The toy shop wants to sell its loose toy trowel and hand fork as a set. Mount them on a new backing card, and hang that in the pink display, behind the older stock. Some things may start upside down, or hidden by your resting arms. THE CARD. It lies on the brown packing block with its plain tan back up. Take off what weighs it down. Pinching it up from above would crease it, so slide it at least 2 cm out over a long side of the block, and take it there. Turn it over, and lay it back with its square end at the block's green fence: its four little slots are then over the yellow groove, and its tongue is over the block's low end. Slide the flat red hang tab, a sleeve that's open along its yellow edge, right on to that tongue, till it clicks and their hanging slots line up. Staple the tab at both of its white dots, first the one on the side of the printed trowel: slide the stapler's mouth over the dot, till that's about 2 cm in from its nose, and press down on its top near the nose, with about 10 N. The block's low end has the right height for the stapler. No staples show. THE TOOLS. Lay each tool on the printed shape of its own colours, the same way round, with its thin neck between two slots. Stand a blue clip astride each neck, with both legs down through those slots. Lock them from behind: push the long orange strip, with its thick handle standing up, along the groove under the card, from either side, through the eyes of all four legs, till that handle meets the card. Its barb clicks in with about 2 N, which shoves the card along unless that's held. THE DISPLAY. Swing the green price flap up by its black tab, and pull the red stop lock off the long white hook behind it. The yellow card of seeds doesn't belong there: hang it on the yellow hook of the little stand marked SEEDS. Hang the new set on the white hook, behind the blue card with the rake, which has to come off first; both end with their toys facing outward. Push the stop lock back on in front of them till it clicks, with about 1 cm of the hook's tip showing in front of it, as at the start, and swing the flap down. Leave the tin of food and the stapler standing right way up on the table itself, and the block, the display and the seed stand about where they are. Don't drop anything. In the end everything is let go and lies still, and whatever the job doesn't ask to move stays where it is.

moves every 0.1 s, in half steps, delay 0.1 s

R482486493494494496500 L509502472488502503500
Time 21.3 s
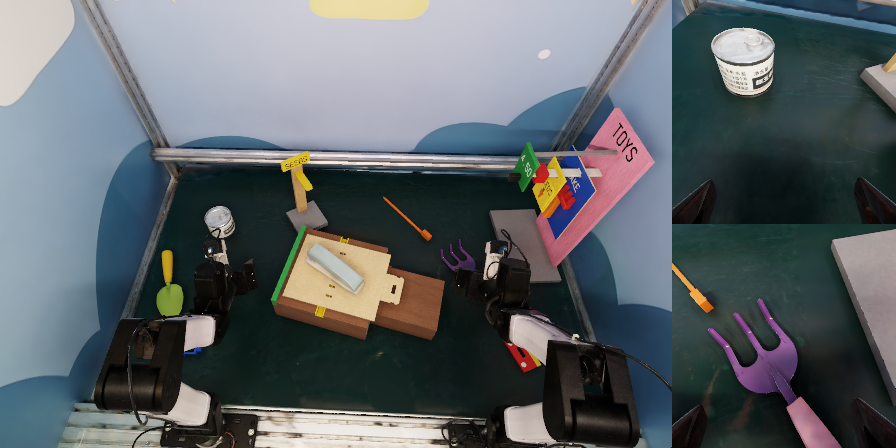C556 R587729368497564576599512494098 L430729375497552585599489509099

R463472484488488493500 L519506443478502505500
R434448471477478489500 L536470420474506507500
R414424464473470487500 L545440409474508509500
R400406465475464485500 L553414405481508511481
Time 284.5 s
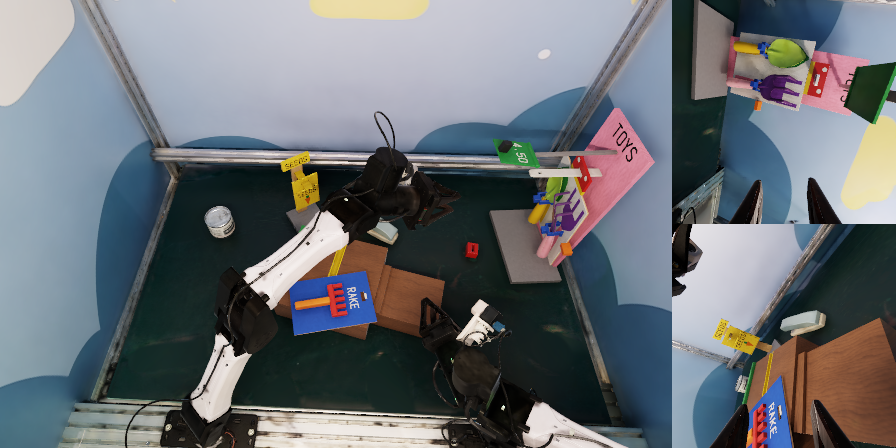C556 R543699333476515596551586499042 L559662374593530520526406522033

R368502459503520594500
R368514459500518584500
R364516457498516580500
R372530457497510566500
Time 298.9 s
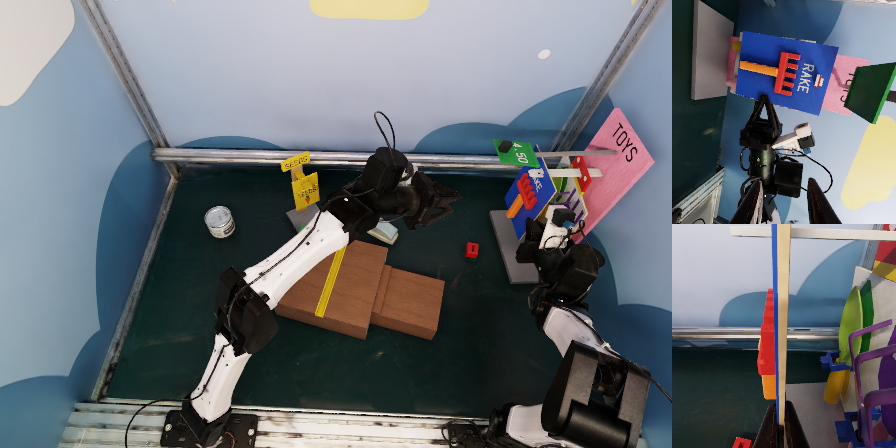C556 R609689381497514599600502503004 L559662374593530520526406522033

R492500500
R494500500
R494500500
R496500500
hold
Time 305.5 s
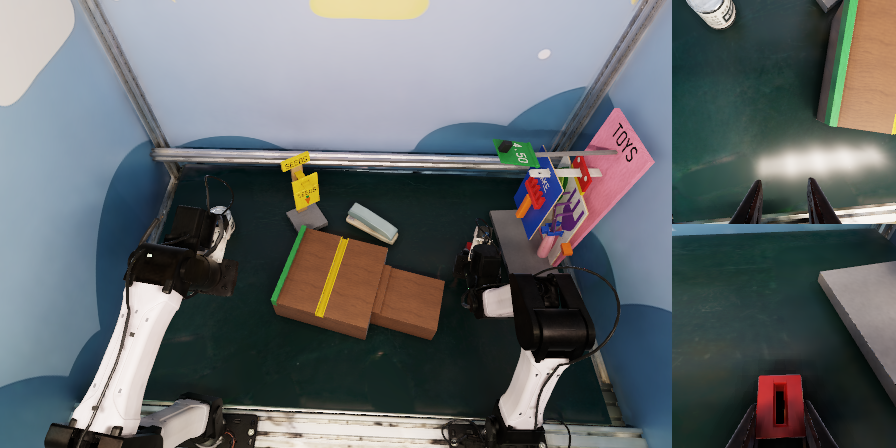C556 R591739389517553583598500480027 L440685343505593537599500486033

R500498500500500500490
R500464504
R500430506498500500490
R508384502492498468490
R518346503491496434490
R518324505489492404490
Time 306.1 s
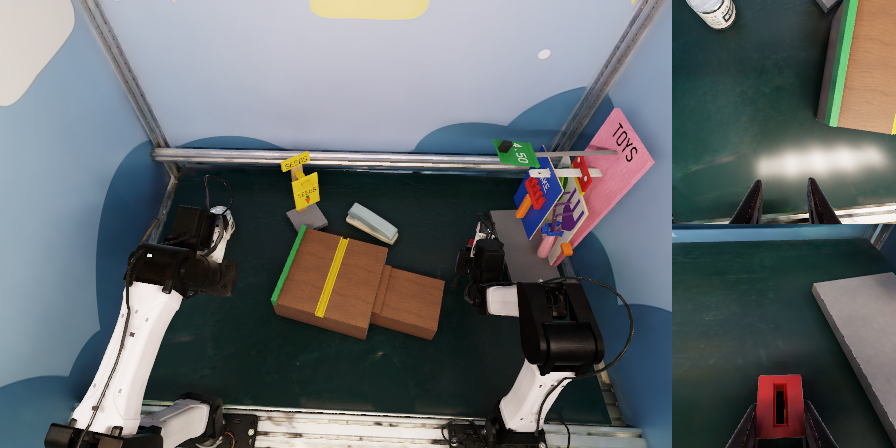C556 R592730389520553582598494480027 L440685343505593537599500486033

R512328499482490387490
R506340496478490383490
R506340494478492383490
R504332496482492385490
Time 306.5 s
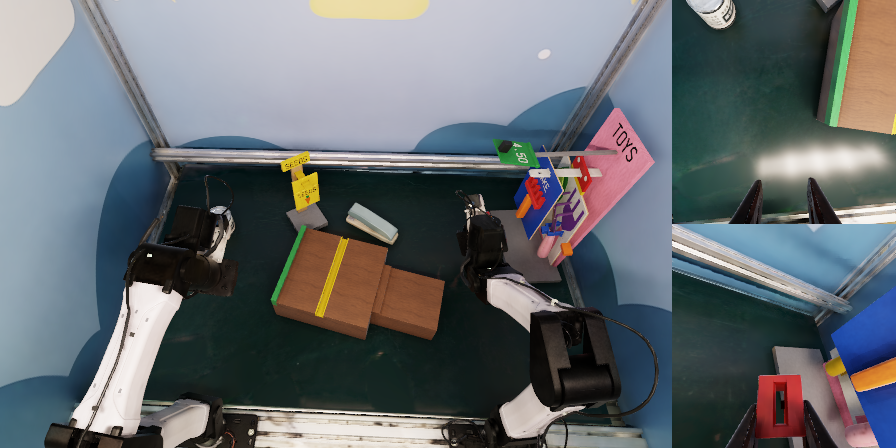C556 R591704391538540583584447487027 L440685343505593537599500486033

R500320498486492387490
R496310498492492390490
R492302498496492394490
R496314494503494412490
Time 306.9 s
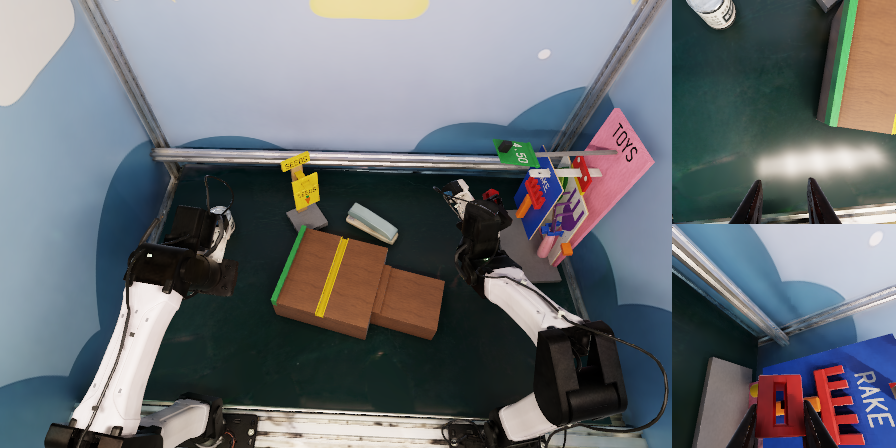C556 R589682392549523584545411498027 L440685343505593537599500486033

R498328492508496427490
R516370493509498445490
R532404496506496458490
R544454500501498474490
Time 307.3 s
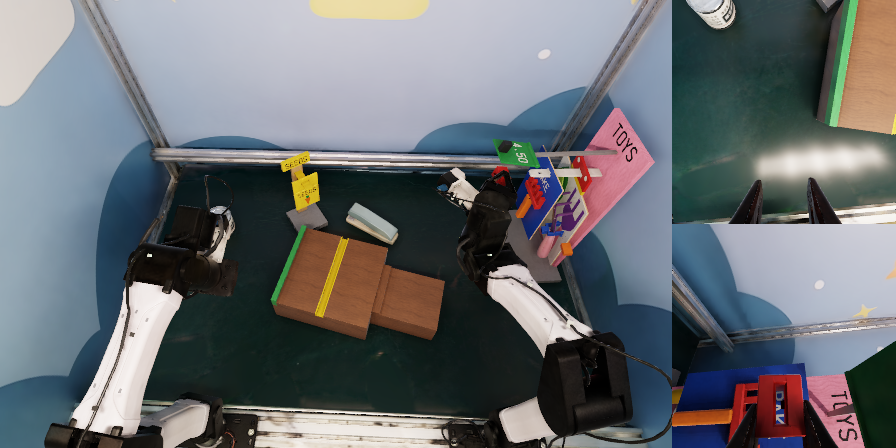C556 R589665393550506586512401500027 L440685343505593537599500486033

R554488501499498486490
R532490500502496492490
R508490500504494496490
R494482500504494498490
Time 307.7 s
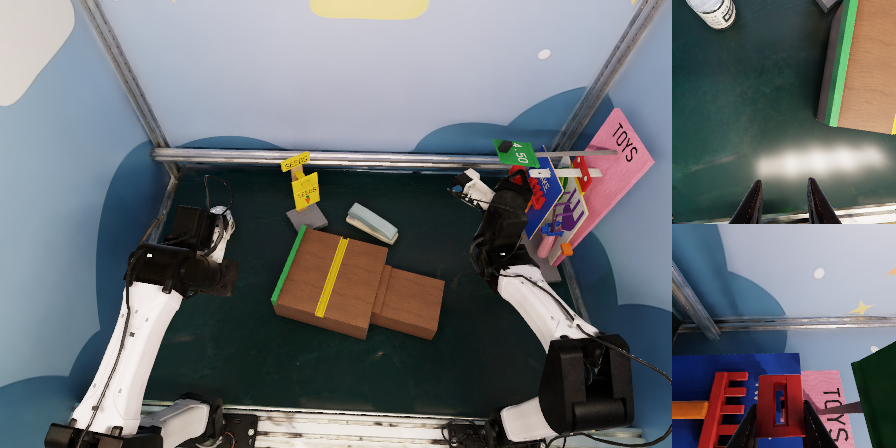C556 R598665393553505585504400503027 L440685343505593537599500486033

R492478500506494498490
R494480498506494498490
R494480498506494498490
R496482498504496500490
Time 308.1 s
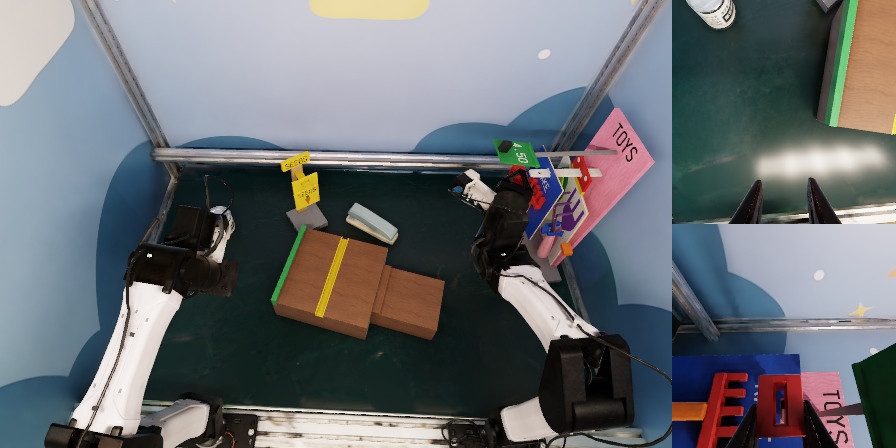C556 R598665393552504586503400503027 L440685343505593537599500486033

R496484496
R498484496
R500486496
R500492498
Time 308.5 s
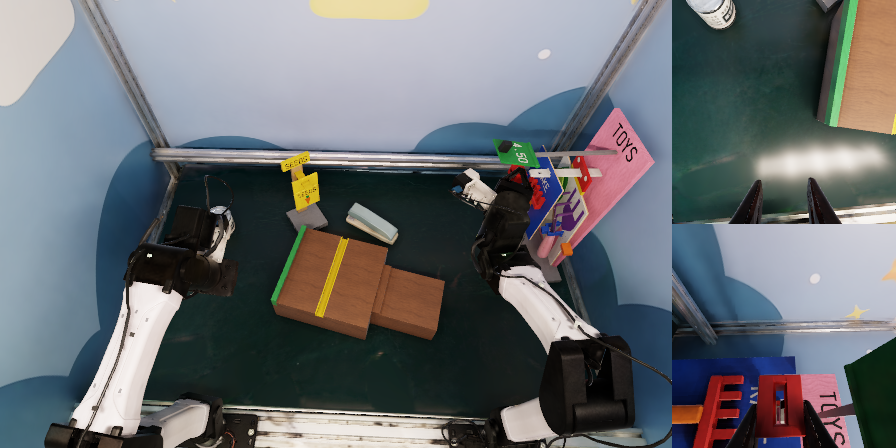C556 R597663393550503586503400502027 L440685343505593537599500486033

hold
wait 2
R506500500
R512502499500498502490
R516504499
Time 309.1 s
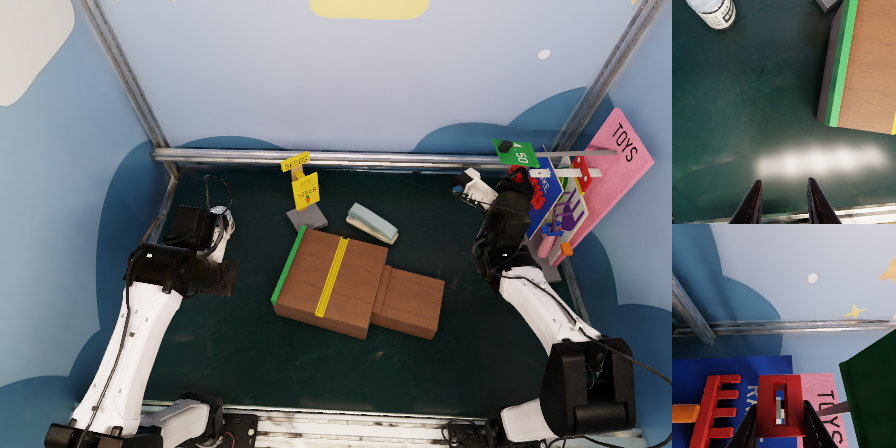C556 R597663393550503586503400501027 L440685343505593537599500486033

R520504499
R522506499
R516508499
R510508499
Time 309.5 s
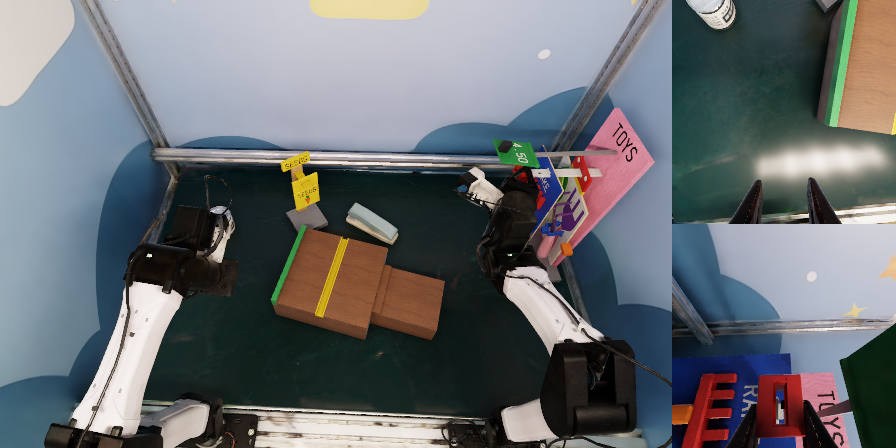C556 R600662393550502587503400501027 L440685343505593537599500486033

R504508498
R504508498
R504508498
R504508498
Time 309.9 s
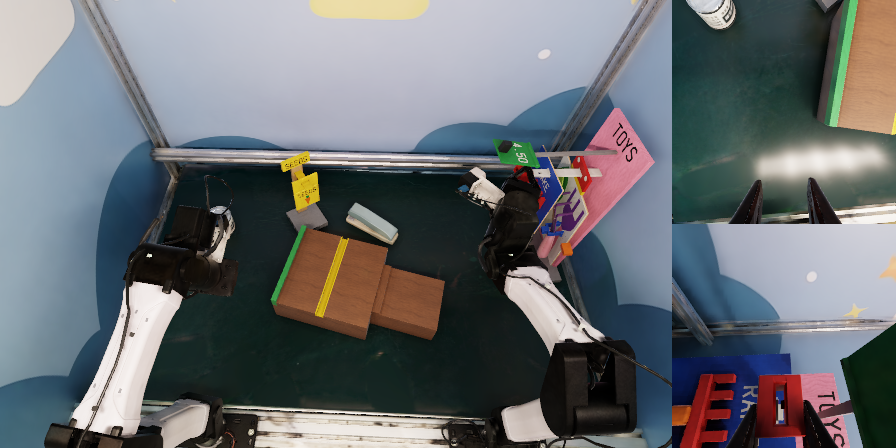C556 R600662393549502587503400501027 L440685343505593537599500486033

R504508498
R504508498
R502508498
R502506498
hold
